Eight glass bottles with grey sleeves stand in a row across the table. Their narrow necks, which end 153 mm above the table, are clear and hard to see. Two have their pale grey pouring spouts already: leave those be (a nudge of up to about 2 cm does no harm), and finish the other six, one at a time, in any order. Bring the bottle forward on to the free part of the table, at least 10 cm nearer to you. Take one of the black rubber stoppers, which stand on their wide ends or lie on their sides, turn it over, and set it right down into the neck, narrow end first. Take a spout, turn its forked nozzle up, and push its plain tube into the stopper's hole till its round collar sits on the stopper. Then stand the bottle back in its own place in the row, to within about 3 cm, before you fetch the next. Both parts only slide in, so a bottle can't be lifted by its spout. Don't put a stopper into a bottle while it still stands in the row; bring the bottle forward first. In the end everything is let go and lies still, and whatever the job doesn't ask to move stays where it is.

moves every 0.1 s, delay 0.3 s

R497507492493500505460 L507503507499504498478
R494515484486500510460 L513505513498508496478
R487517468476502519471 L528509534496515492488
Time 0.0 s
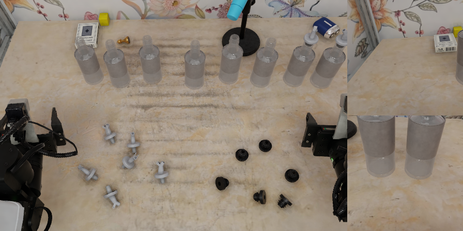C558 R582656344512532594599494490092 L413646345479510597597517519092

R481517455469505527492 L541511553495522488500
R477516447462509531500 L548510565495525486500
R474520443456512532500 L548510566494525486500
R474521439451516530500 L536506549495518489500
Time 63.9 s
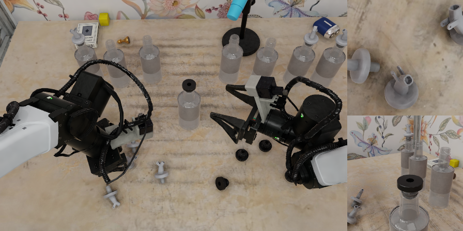C558 R518639345413500549549500587074 L463663322527596511538500408048

L503518501
L502512502
L501509502
L501508502
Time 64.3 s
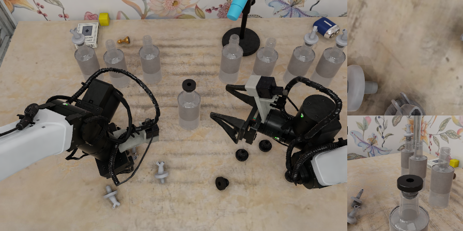C558 R518639345413500549549500587074 L465671324526596511539500408048

L501507501
L500508500
L500508500
L500507500498499501464
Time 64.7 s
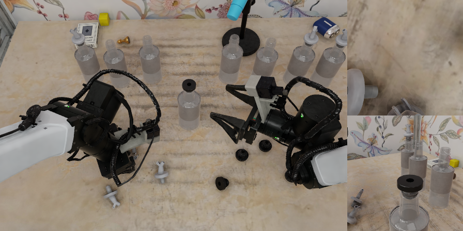C558 R518639345413500549549500587074 L466672325526596512539501408048

L500505500498499501464
L501502500499500500480
L501501500499500500481
L501501500499500500481
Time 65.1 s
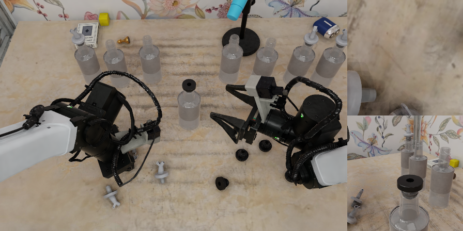C558 R518639345413500549549500587074 L466673324525596511541500409032

L500501500
L498488495498500500490
L495474489497501499490
L505445497501500491490
L516417510508499482490
L538395534520501468490
L553389549527502459490
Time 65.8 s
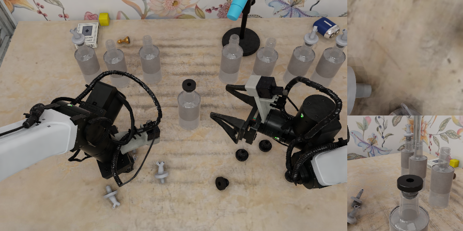C558 R518639345413500549549500587074 L465672323524597508541497409032

L562395550529506454490
L567397549530510451490
L567404546531515452490
L566409545532519453490
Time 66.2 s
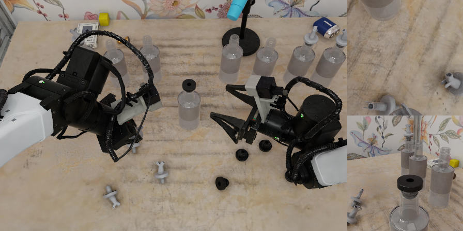C558 R518639345413500549549500587074 L473649331544587521541501409032

L557433538527519462490
L547451531523518470490
L530464518516512481490
L517471510512508488490
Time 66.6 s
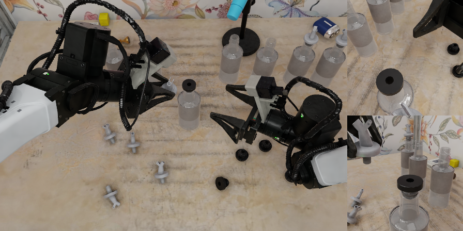C558 R518639345413500549549500587074 L492629345578554532535505407032

L506476505508504493490
L502483505506503495490
L499491505504502497490
L498495505503501497490
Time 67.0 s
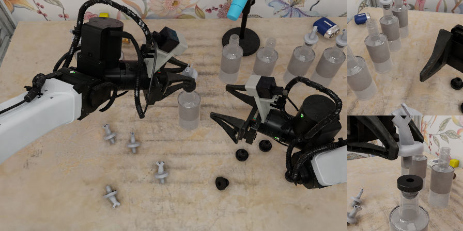C558 R518639345413500549549500587074 L503626353590535527526507404032

L498497502501501498490
L496499499499501499490
L496496499
L496495499
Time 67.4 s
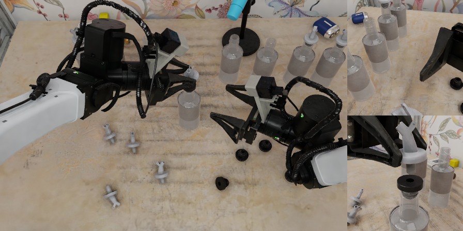C558 R518639345413500549549500587074 L504629353590535525525505403032

L497492500
L497491500
L497491500502501498490
L497490500502501498490
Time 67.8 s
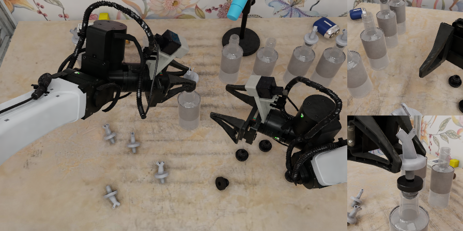C558 R518639345413500549549500587074 L504630353590537525525503403032

L497491500503501498490
L499491500503501499490
L500491499503501499490
L500492500
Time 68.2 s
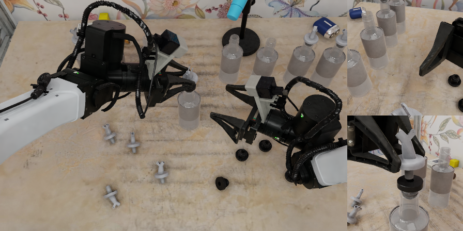C558 R518639345413500549549500587074 L503630353590537524525502403032

L500492500
L500492500
L500493501
L500493501
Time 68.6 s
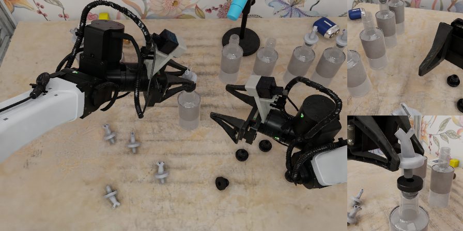C558 R518639345413500549549500587074 L503630353590536524525502403032

L500493501
L500494501
L500495501
L500497501
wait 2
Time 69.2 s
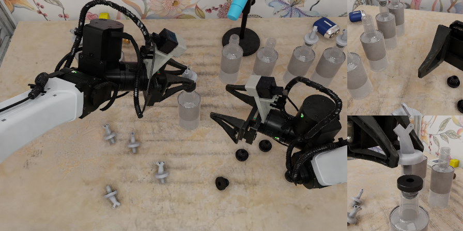C558 R518639345413500549549500587074 L503629353590535524524503403032

hold
L500502502
L500505502499499500490
L499507502498499501490
L499509502497499501490
L499510502497499501490
L499510502497499501490
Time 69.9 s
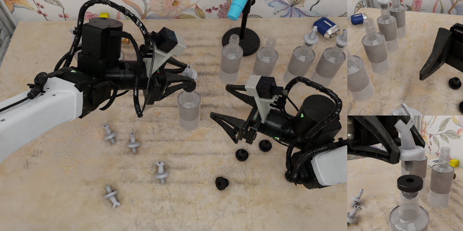C558 R518639345413500549549500587074 L503628353591534524524505403032

L500510502497499501490
L500510501497500501490
L500510501497500501490
L500510501497500501490
L500510501497500501490
L501510501497500501490
L500508501
L500505500
hold
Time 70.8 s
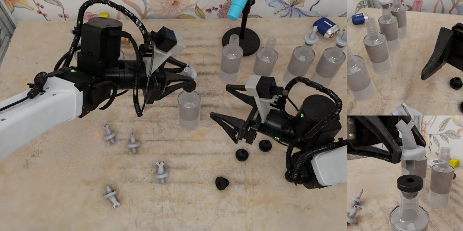C558 R518639345413500549549500587074 L503628354591534525525505403032

hold
hold
L500502499
L500503500
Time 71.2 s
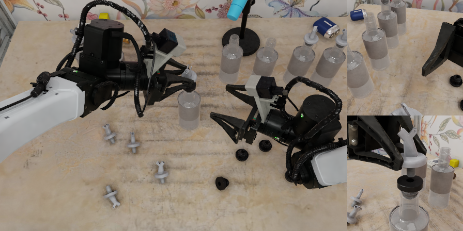C558 R518639345413500549549500587074 L503630354590536524525503403032

L500508500498500501490
L500513500497500501490
L501517500496500502490
L501519500496500502490
L500517500496500502490
L500515499496500501490
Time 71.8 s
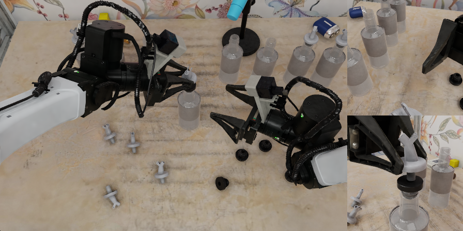C558 R518639345413500549549500587074 L503631354590536524525502403032

L500510499
L500506499
L500505498
L500505499
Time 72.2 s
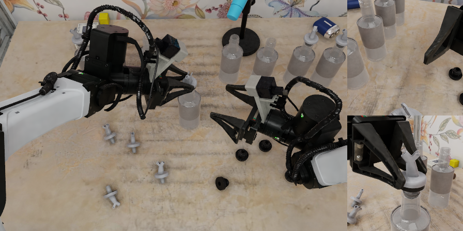C558 R518639345413500549549500587074 L503636354590539522525499403032

L500505499
L500505499
L500504499
L500502498
L500502498
L500502498
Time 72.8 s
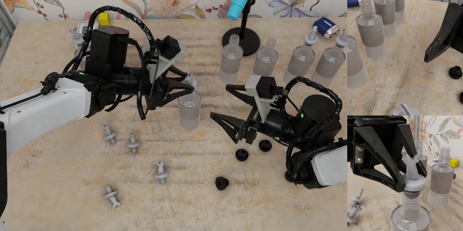C558 R518639345413500549549500587074 L503637355589539522525498403032

L500502499
L500502499
L500501498
L500502499
L500502499
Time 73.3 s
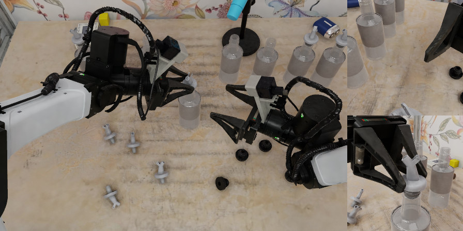C558 R518639345413500549549500587074 L503637355590539522524498403032

L500501499
L499501499
R500517502497501494495 L499501499499500501525
R500535504494501489495 L500501499499500501525
R491549511491502485500 L500501499500500501519
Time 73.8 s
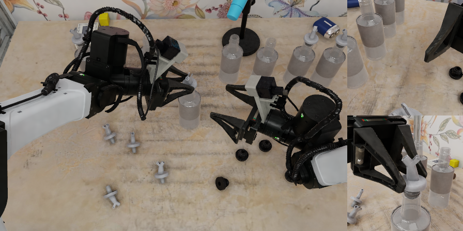C558 R518639345413500549549500587074 L503637355590539522525498403032

R482558517490502483500
R470545523492502488500 L493494495501501500500
R462529521494501492500 L485488489500502500500
R464514518497500496500 L470478485
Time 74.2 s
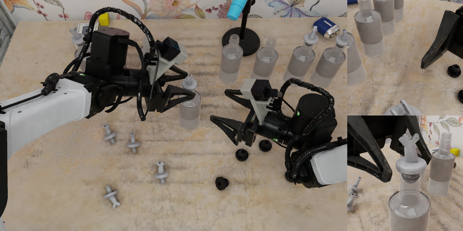C558 R517645346414509550550499587070 L503638354589540521525496403055

R469507516 L458463483503502499500
R479509512 L463459488506501498500
R485511507497500498500 L474466492506501498500
R491512503497500498500 L490482492504503499500
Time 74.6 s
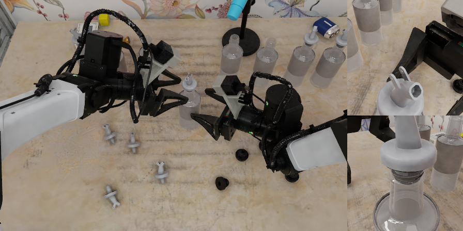C558 R508651352414516549549500587070 L499640352588542520525492404055

R494512502497500498500 L498491493502503499500
R495511501497500498500 L501490494503503499500
R495510501497500498500 L502489496504503499500
R495510500497500499500 L502489496504503499500
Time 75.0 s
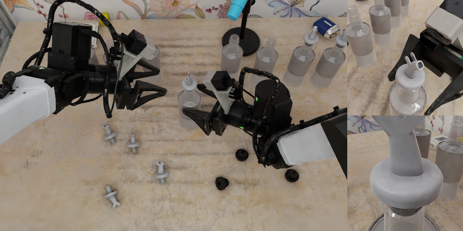C558 R503651355414516549549498587070 L488631352588541523528495404055

R495510500 L501488497504502499500
R496508500498499499463 L501488497504502499500
R498505501499500499463 L501489498504501499500
R499501501500500500481 L501490499503501499500
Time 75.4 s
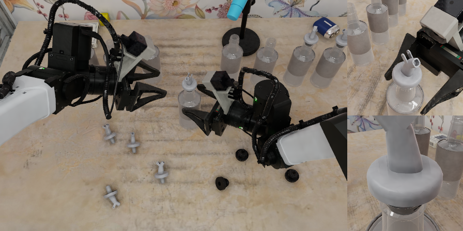C558 R503651355415516549550499587070 L488632351588541522527495404055

R500501501500500500482 L500495500
R500501500500500500482 L500498501
hold
hold
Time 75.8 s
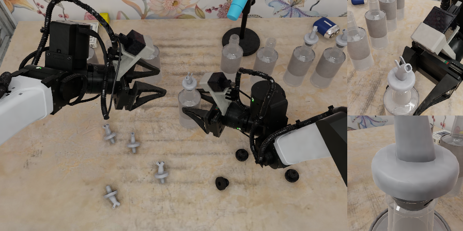C558 R502653355414518549549500587053 L488629350589540522525497403055

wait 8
R500489502501501500490 L495498509503494501515
R501477504502502501490 L490497517506488503515
R505473511502509501490 L476497528511475503508
R509469518502517501490 L464498534513464503500
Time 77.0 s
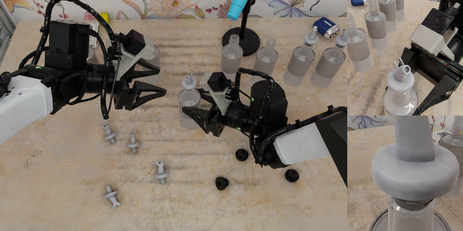C558 R502653355414517549549500587053 L488629350589539522525498403058

R516468527503530501490 L452505535513455501500
R522466532504540502490 L445507538513449497500
R526467533505547504490 L441508535513447492500
R529467532506551506490 L439505532515447487500
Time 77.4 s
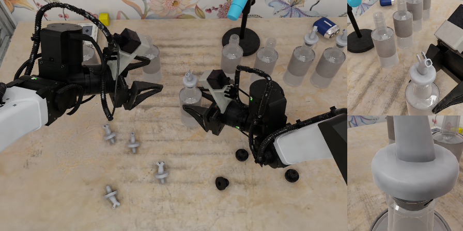C558 R503653358419521555557500582053 L483628355582539543543508410069

R526469534507549507490 L441502527517449483500
R523470536507546507490 L442500523519450480500
R512471547508536507490 L449509519516456480500
R502474553507526507490 L455520513513461480500
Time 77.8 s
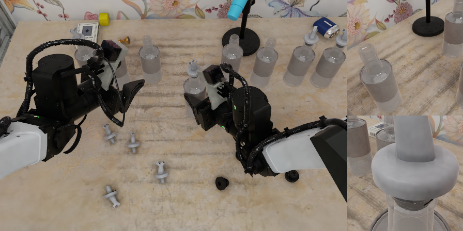C558 R506653364447524582584498555053 L468635363554532578579513440069

R497476551507515507490 L467528506505472487500
R495476545507508507490 L477532501499482493500
R497480531507504506490 L485521498498489496500
R501483523507503506490 L490515497498493498500
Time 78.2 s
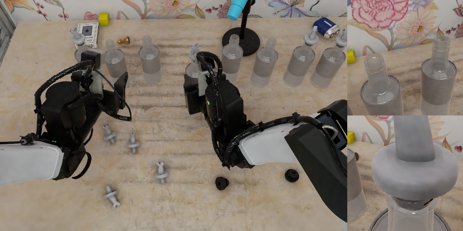C558 R507652376475521595596497526053 L457642369524517595597505475069

R505486514506503505490 L492513496498494499500
R505489510505502504490 L493513496498495499500
R505495507502502503490 L494513495498496499500
R506500505500502501490 L494513495498496499500
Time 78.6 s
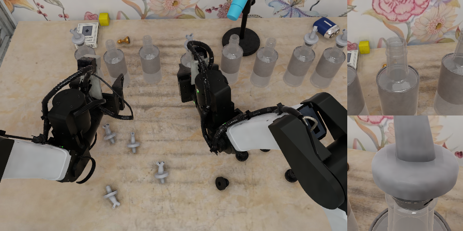C558 R504653384477519596597498523053 L453645370516516597599501483069

R506500505 L495512496498497500500
R506500505 L497508498
R506500505 L499503499
R506500505
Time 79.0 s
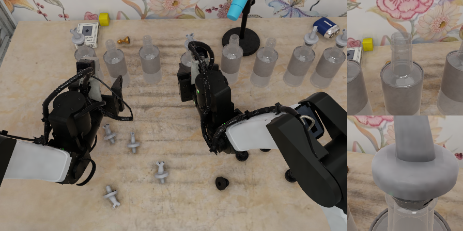C558 R504653384478518596597499523053 L452646369514516598599500486069

R506500505
R505500505
R505500504
R503500502
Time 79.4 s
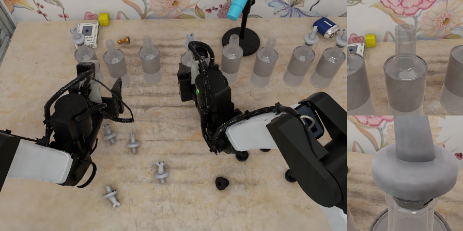C558 R504653385478518596597499523053 L452648369512517598599500488069

hold
hold
hold
R501500500500500500517 L501507504
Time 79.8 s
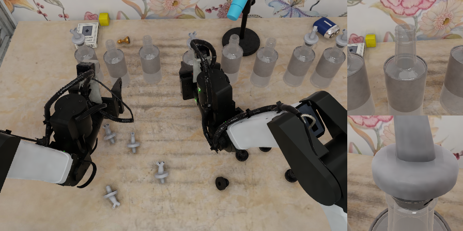C558 R505653386479518596598500522053 L452648369512517598599500488069

R500500500500500500517 L502513508501501500500
R500500500500500500514 L503518520499501500500
R499498499 L504514532
R500490493502499501500 L505499543502501499500
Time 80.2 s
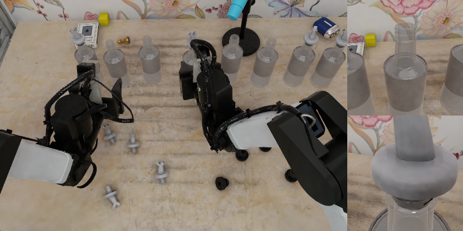C558 R506653386479518596598500521061 L452650369512518598599500488069

R502484486503500502500 L505493546
R507485467500499500500 L502492541
R511479451498498498500 L501496535500500500500
R516479441488495492500 L500501523
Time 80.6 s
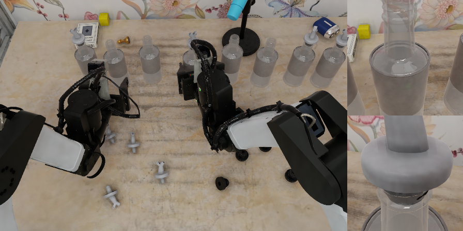C558 R507655385480519596598499521068 L454656378512519597599500487069

R516487438479492487500 L500502516499501501500
R522502438468491481465 L499501509
R528521435458490476465 L498500507
R532533431451489474481 L498498506
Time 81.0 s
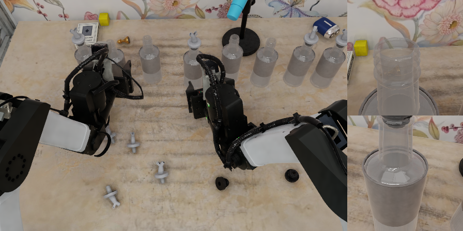C558 R513656371481531593597494522068 L455654387512517598599500488069

R533533428448489475500 L498498506
R534519429449491479500 L498498506
R535507429450492481500 L499498506
R534499430451493484500 L499499505500500500464
